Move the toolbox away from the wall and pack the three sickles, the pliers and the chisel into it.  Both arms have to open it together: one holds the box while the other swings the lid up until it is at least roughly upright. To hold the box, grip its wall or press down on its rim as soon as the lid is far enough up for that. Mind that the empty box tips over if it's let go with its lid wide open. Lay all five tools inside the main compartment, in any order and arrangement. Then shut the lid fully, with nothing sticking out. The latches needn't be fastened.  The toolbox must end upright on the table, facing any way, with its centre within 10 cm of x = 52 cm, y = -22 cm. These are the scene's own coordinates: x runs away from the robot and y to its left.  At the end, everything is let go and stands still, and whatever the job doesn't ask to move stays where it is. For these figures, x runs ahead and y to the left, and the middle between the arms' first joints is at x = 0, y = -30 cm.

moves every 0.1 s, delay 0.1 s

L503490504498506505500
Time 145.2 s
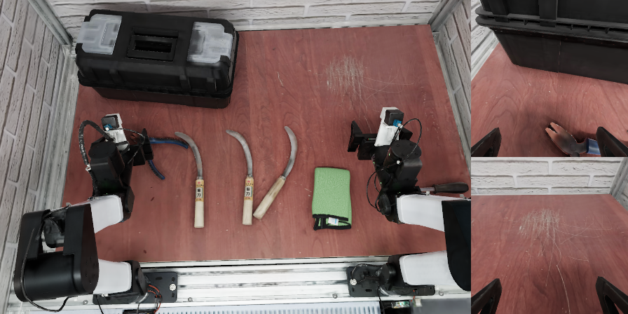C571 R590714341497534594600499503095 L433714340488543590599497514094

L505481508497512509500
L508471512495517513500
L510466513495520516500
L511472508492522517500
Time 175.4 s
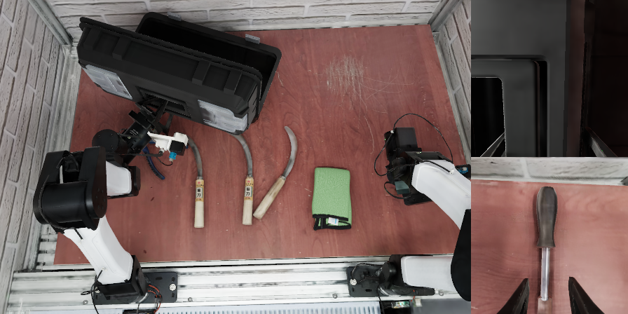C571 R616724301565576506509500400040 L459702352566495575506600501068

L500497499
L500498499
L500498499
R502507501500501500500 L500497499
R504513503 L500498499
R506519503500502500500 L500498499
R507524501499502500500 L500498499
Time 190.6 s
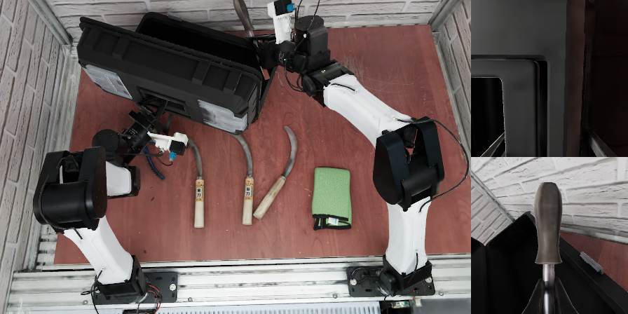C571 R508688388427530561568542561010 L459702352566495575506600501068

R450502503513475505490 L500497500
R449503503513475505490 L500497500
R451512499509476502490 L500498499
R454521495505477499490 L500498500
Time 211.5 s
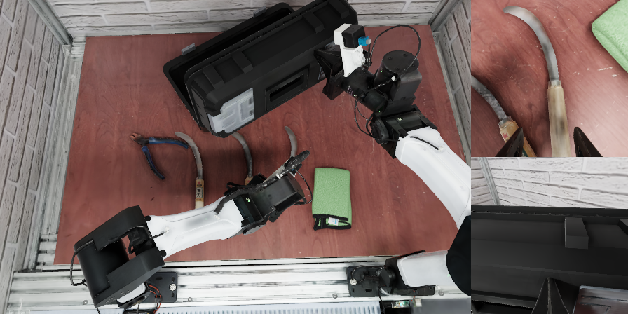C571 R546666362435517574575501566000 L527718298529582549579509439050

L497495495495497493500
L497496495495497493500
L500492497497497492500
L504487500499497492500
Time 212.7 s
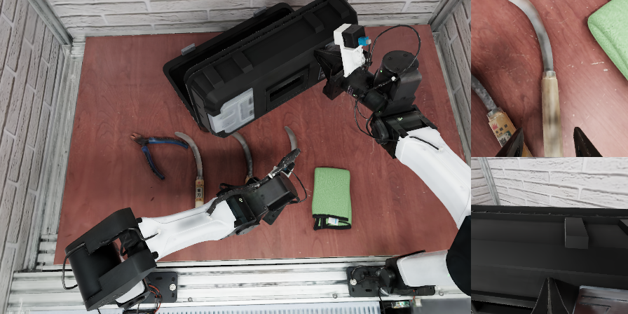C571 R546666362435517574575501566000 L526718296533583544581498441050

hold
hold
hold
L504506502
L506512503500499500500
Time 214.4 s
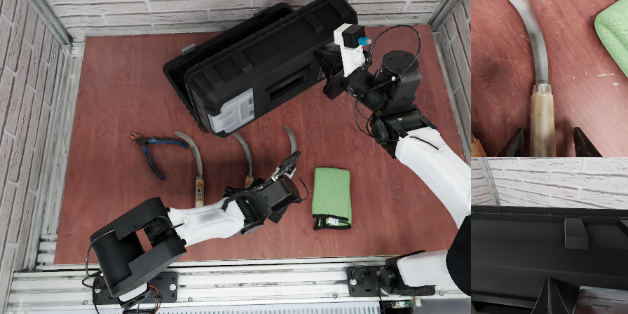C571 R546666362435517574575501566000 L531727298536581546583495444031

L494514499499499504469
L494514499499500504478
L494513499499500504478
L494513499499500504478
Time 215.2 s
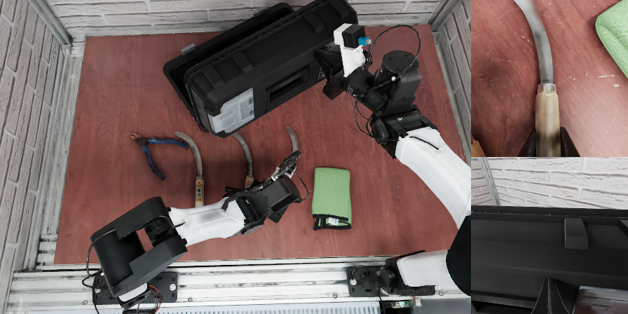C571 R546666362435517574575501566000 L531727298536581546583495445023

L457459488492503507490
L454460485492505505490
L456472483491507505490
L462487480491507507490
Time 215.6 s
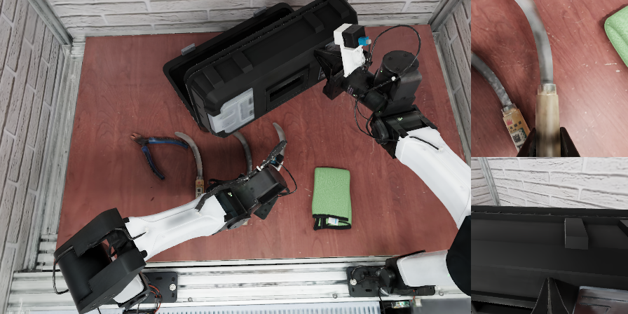C571 R546666362435517574575501566000 L518715297532585541584495445023

L466493480491507507490
L471493481493506505490
L473492484494506503490
L477490487495505502490
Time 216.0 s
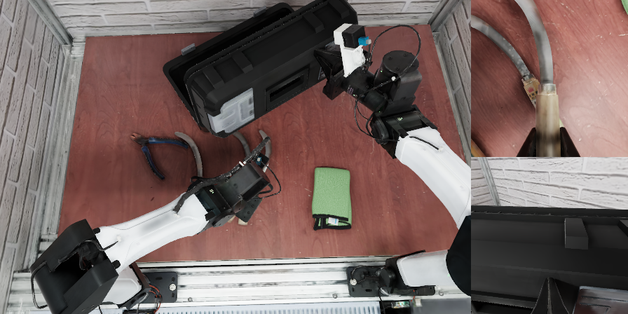C571 R546666362435517574575501566000 L509714294528590533582495444023

L482491489496505501490
L486492489497504501490
L487493489497504501490
L488492490497504500490
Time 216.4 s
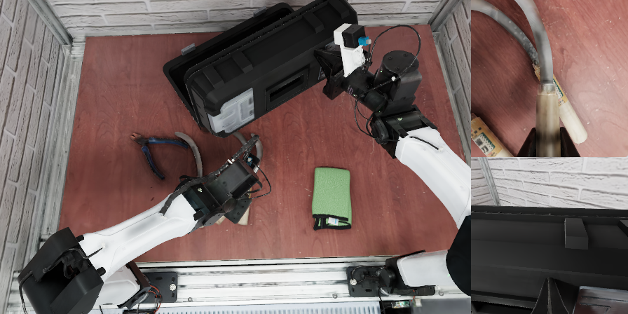C571 R546666362435517574575501566000 L504713292526592531582496443023

L488492491498504500490
L489492491498504500490
L491492492498504500490
L494493493499503499490
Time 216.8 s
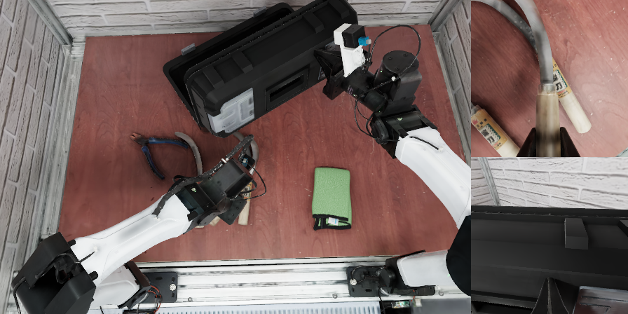C571 R546666362435517574575501566000 L501713291526592529581495442023

L496493494499503499490
L498493494500503499490
L499493494500503499490
L499493495500503499490
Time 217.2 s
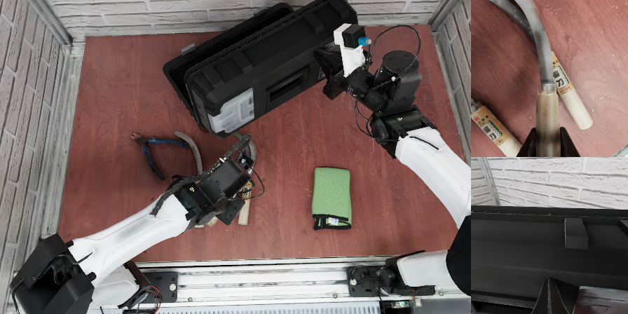C571 R546666362435517574575501566000 L501713291525593528581495442023

L499493495500503498490
L499494496
L500497497
L499500498
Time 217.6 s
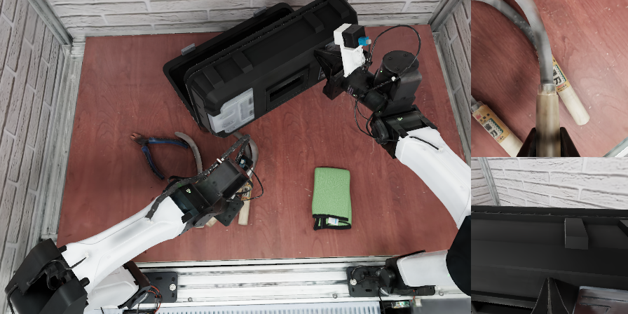C571 R546666362435517574575501566000 L501710290528592528580494440023

L499502499
hold
hold
hold
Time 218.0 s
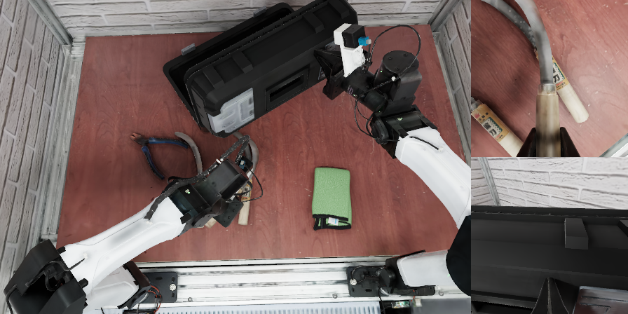C571 R546666362435517574575501566000 L500711290528592527580494440023

hold
L486497497498499502490
L471495493495499503490
L459492489493499504490
L466493488494500503490
L466494486493501504490
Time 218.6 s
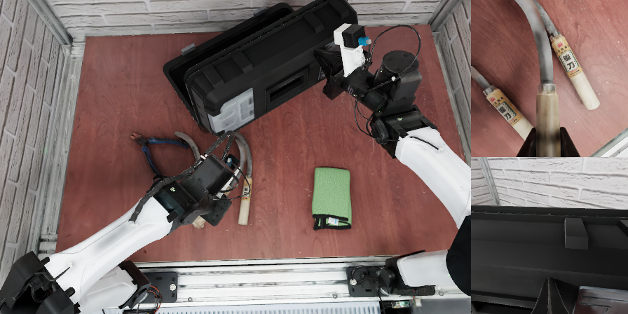C571 R546666362435517574575501566000 L491708289525593525582493443023

L463496485492500505490
L456494485491498505490
L465495485493499504490
L466493488493500504490
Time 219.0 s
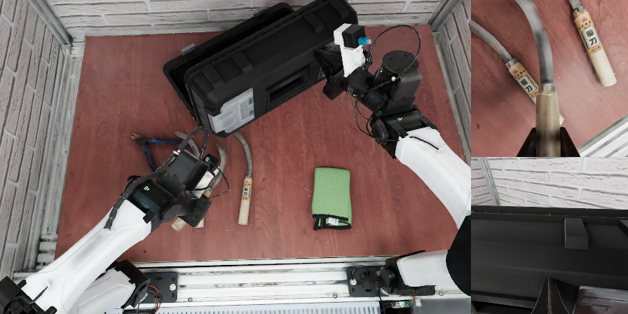C571 R546666362435517574575501566000 L479705287521595521585492448023

L464491491493499504490
L458488494493497504490
L468487496496499503490
L474481503498501501490
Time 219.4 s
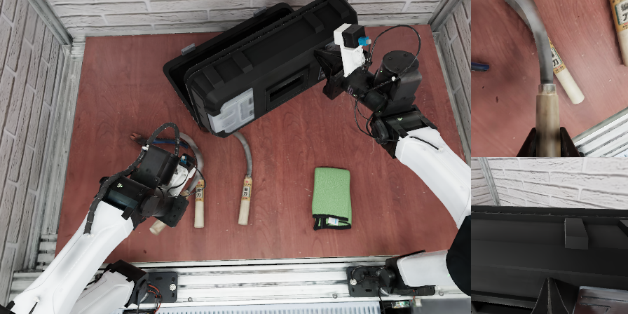C571 R546666362435517574575501566000 L466704286516597516588493454023

L474479510500502501490
L470475517500501500490
L477481514
L482482517500505500490
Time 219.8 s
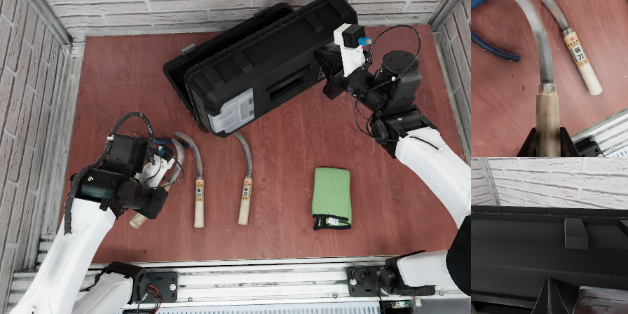C571 R546666362435517574575501566000 L456698292514597519590495457023

L483482520500506500490
L481478527502506499490
L485481524503505499490
L489481526503506498490
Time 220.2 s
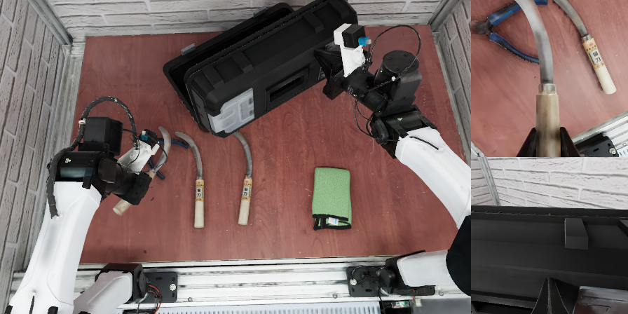C571 R546666362435517574575501566000 L449693299514597520590497456023

L490481528503507497490
L488478536504507497490
L491482529504507497490
L495482530505508496490
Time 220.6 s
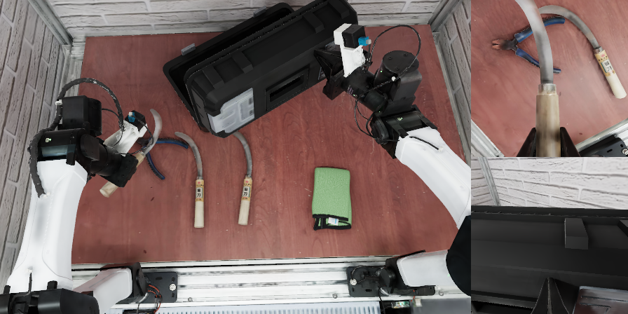C571 R546666362435517574575501566000 L444688308515596523588498452023

L497482533505508495490
L497479540506508494490
L499483534505507494490
L503484533505508492490
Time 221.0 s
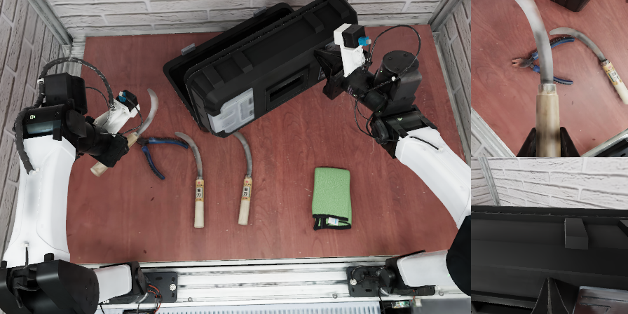C571 R546666362435517574575501566000 L440683318519594528585498447023

L507484535506509491490
L509482542507510489490
L509485534506509490490
L514486534506509488490
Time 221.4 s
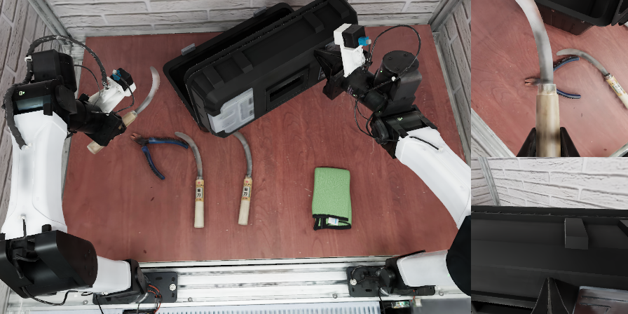C571 R546666362435517574575501566000 L439678329527591532580497440023

L519486534507510486490
L523485539508510484490
L529488540508511482490
L534489539508511480490
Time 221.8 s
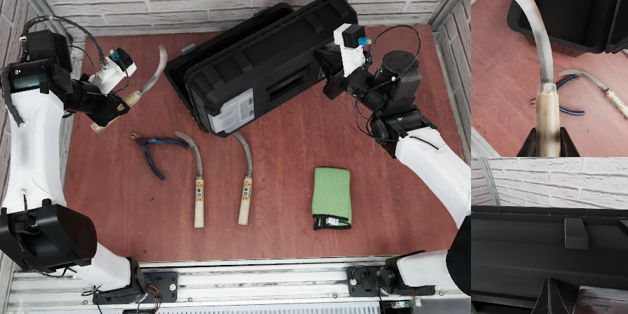C571 R546666362435517574575501566000 L442675339539585535575492434023

L533490534508510482490
L538490533508511480490
L544489533509512479490
L542489531509511480490
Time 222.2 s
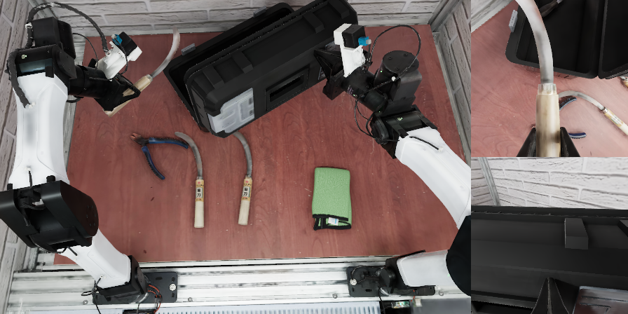C571 R546666362435517574575501566000 L449674348554576536568485428023

L544492529509511479490
L546492529509511478490
L543491528508510480490
L546493528508510480490
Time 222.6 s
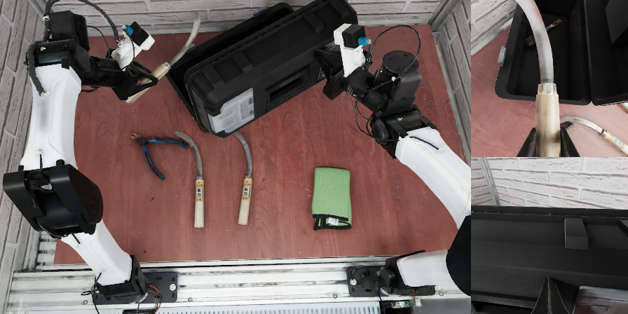C571 R546666362435517574575501566000 L458674354569564534558480421023

L547494527508510479490
L546494525508509479490
L548497525507510479490
L549501523506511479490
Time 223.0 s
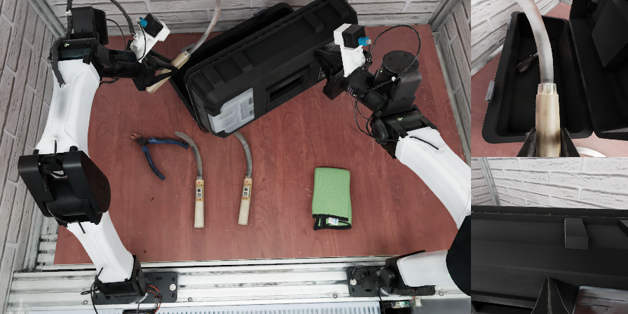C571 R546666362435517574575501566000 L469674361580550533549479415023

L551505523505512480490
L551508522505512481490
L550508521506512483490
L549506520507512484490
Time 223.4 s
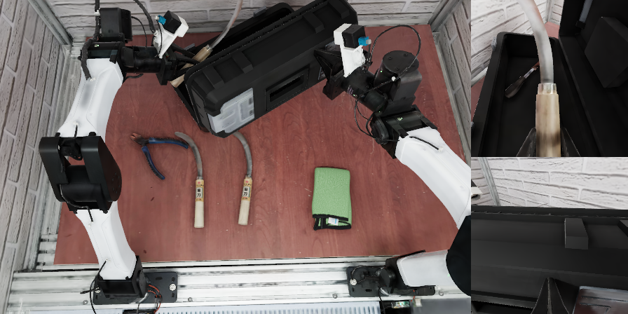C571 R546666362435517574575501566000 L481680367589537527537475411023

L539500516507510487490
L535505516508510493490
L533511516509510498490
L535520517509511501490
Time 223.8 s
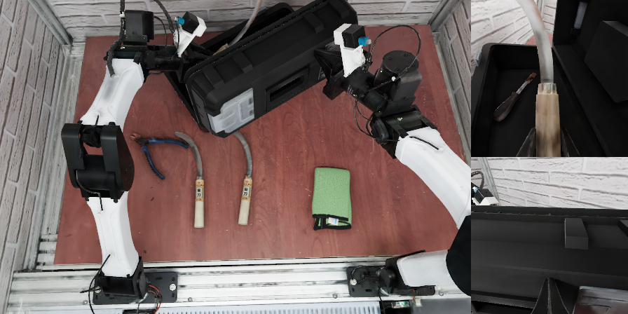C571 R546666362435517574575501566000 L490684373593531522529479407023

L529522509506509502490
L520533504504508509490
L511538502504506517490
L503541504506504523490
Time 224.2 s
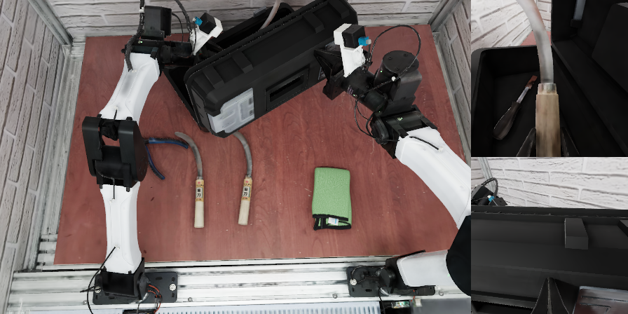C571 R546666362435517574575501566000 L496691377592536518523487404023

L499548500504504526490
L494552496502503528490
L492554496502503529490
L489553495501502529490
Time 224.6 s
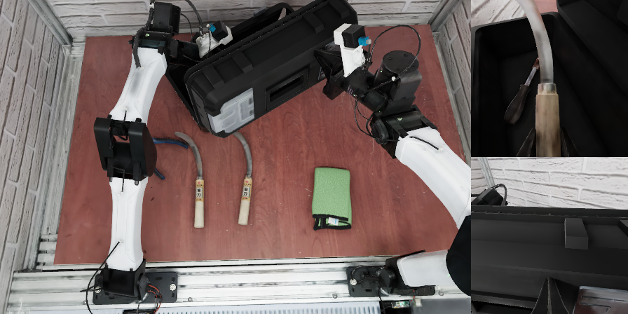C571 R546666362435517574575501566000 L494702378580557519524498403023

L489549496502502527490
L493537497502502520490
L494533498502502516490
L496534497500501513490
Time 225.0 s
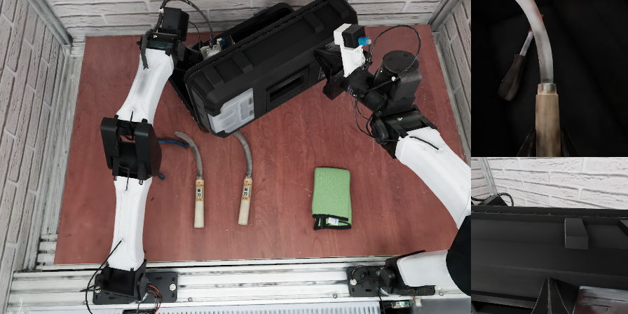C571 R546666362435517574575501566000 L491712377566573520522506403023

L497533497500501511490
L500527499501501509490
L502520501502501507490
L504514502503502505490
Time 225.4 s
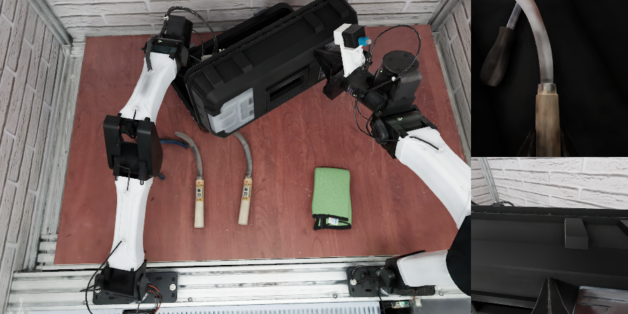C571 R546666362435517574575501566000 L488720376557580519522507403023

L505513502502502504490
L506514501502502503490
L507514501
L507516500
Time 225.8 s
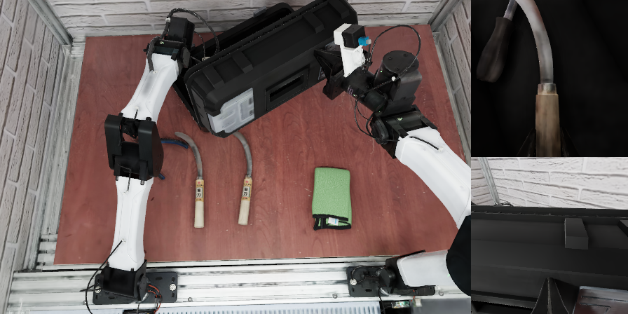C571 R546666362435517574575501566000 L487722376554582520521509403023

L508512500
L508510500
L508507500500501500516
L508506500500501500516
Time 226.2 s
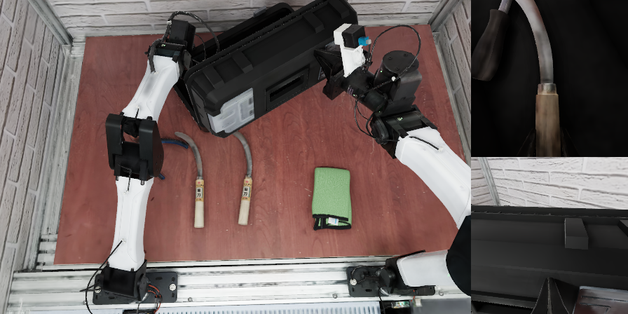C571 R546666362435517574575501566000 L487724376554582520521510403023

L508506499500501500514
L508506499
L507506499
L504507499
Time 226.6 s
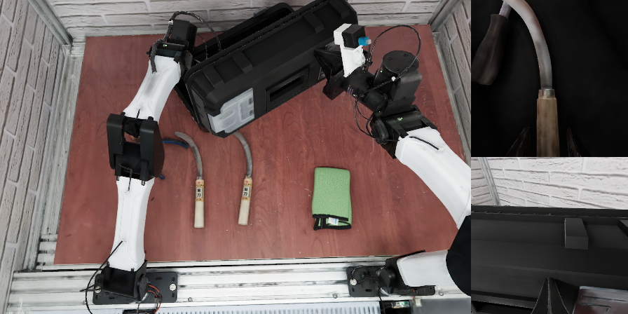C571 R546666362435517574575501566000 L489724376554581521520511403037

L501507499
L499507500
L498504500
L499501501
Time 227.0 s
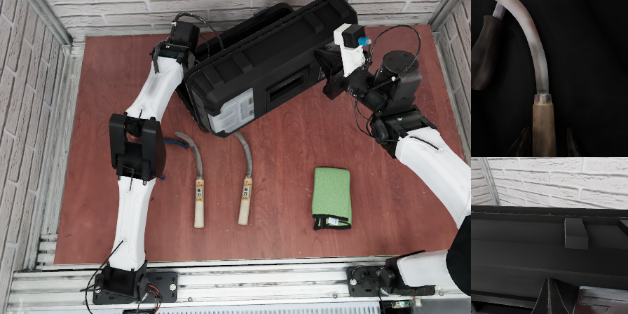C571 R546666362435517574575501566000 L490726376554582519520510402037

L499499501
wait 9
L497492498
L495484497500500499500
L494476496500499497500
L494468495500499496500
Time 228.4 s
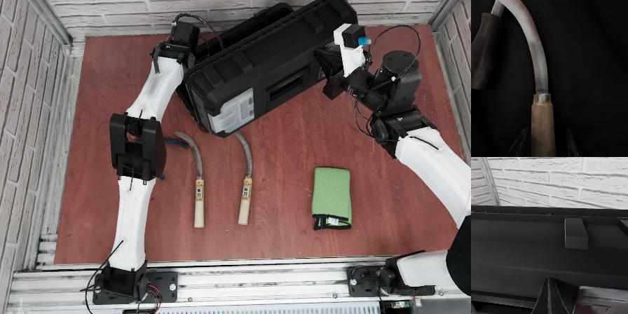C571 R546666362435517574575501566000 L489726376554582519520509402037

L494459496501499494513
L496450496502499492513
L499427498503497485506
L502409498503496480500
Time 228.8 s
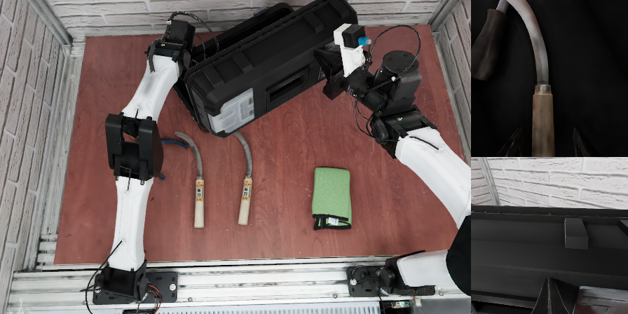C571 R546666362435517574575501566000 L487721375556580519523507403050

L503421498503497483500
L504416498504496481500
L506416496502496479500
L507410495501494475500
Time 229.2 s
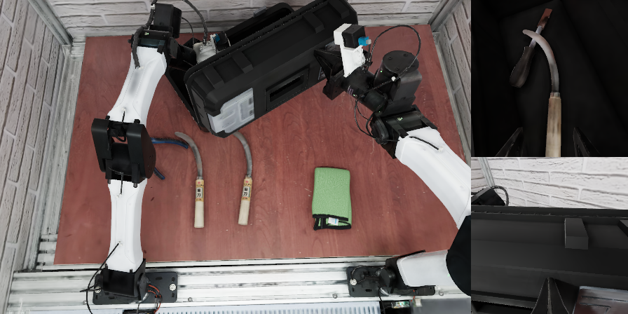C571 R546666362435517574575501566000 L488702377566571525530505405050

L505425496502496480500
L505420495502495479500
L506415497503494477500
L505429498504496481500
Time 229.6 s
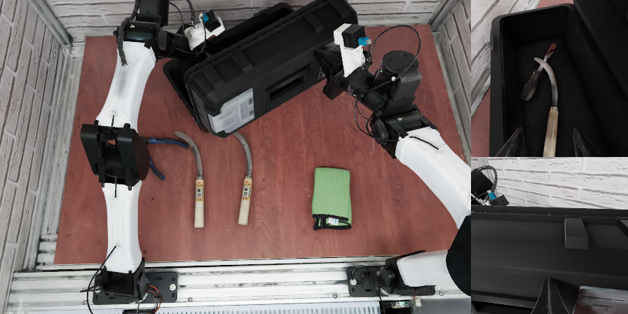C571 R546666362435517574575501566000 L489687378576559529537497407050

L504419499505495479500
L501412498505493477500
L501426497505495481500
L500419496506494479500
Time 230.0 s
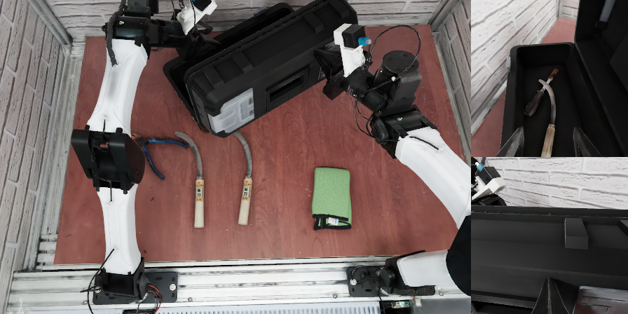C571 R546666362435517574575501566000 L489670379582545536544491411050

L496417494505491478500
L492413493504488475500
L492427494505491481500
L483433490506490485500
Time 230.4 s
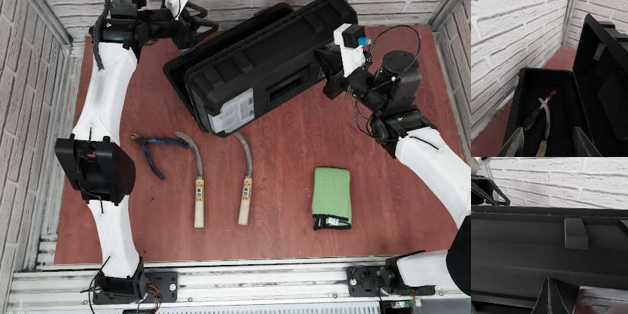C571 R546666362435517574575501566000 L488654379583530546553481417050

L474445486504489489500
L470456482501488492500
L465467480502487497500
L463479478502487502500
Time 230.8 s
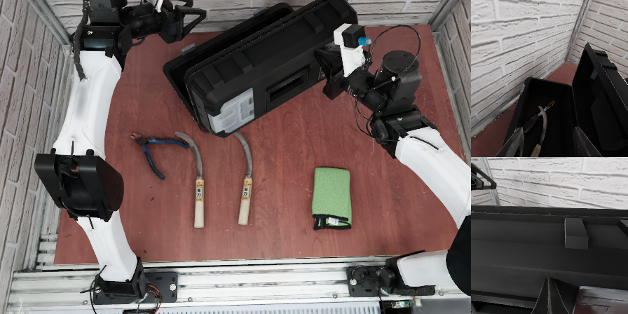C571 R546666362435517574575501566000 L481645376580525554560474424050

L462492475500488505500
L463501475499489508500
L464510474498490510500
L467515472498491512500
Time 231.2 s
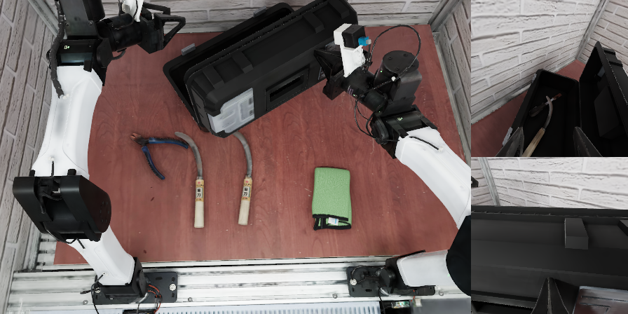C571 R546666362435517574575501566000 L470647370572532562570473434050

L469518470498492513500
L471519469498492513500
L472519469499492513500
L474519468499492513500
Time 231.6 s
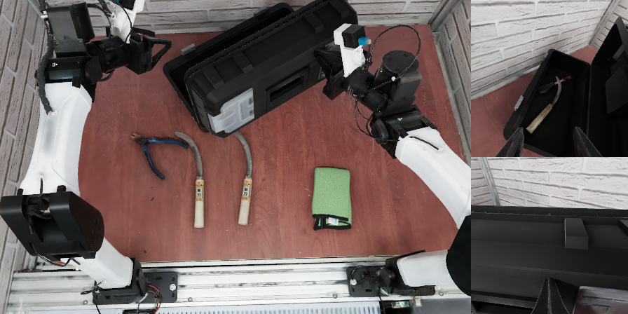C571 R546666362435517574575501566000 L463657363563544564577475442050

L476520467499492513500
L477520466498492513500
L482519463498492512500
L487517461499491510500
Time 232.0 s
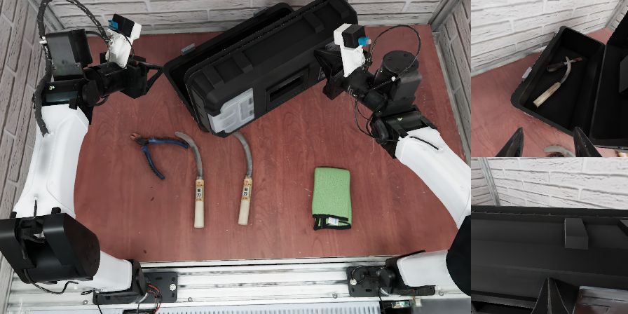C571 R546666362435517574575501566000 L458666353552555565584479450050

L490517459499491509500
L497513459500491507500
L504509462501491505500
L510507463502491504500
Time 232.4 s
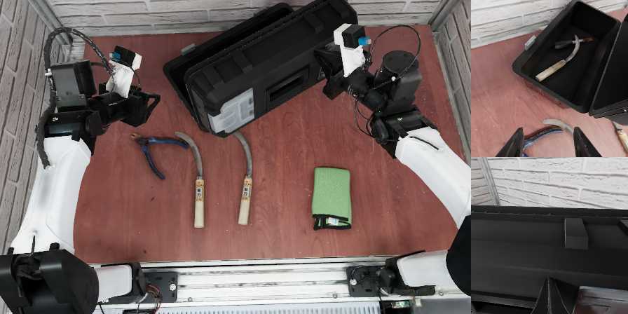C571 R546666362435517574575501566000 L457674340543563565589481459050

L513505464503490502500
L514504465503490501500
L515504466503489500500
L516505468503489500500
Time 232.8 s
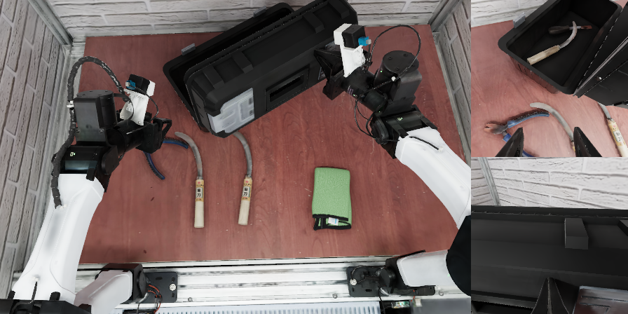C571 R546666362435517574575501566000 L464678327538565566592482465050

L517507468503490499500
L516508469503490499500
L515512471503490500500
L514514473503490501500
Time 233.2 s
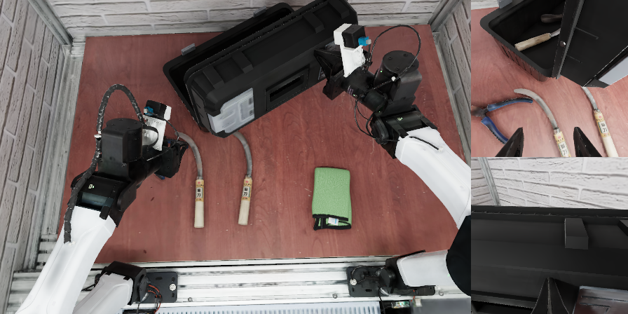C571 R546666362435517574575501566000 L473683316535566566593481469050

L513517474503490501500
L512520477503490502500
L513521480503491502500
L513522482503491503500
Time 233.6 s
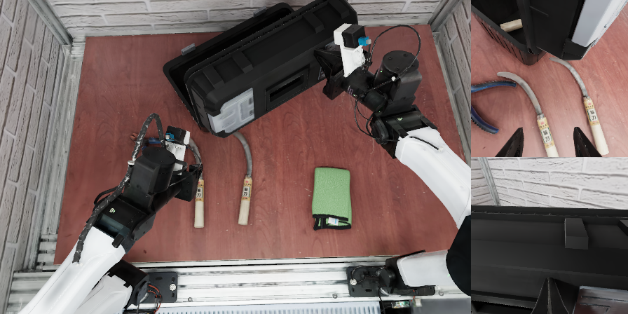C571 R546666362435517574575501566000 L482691305532569565594484471050

L514522485503491503500
L516524487503491504500
L518525488503491504500
L521523490504490503500
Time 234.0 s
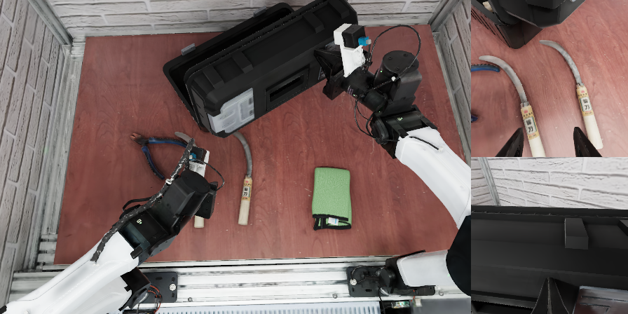C571 R546666362435517574575501566000 L490701298526573563596489473050

L522521491504490503500
L524519494504489502500
L515508500505491500500
L517502503506491498500
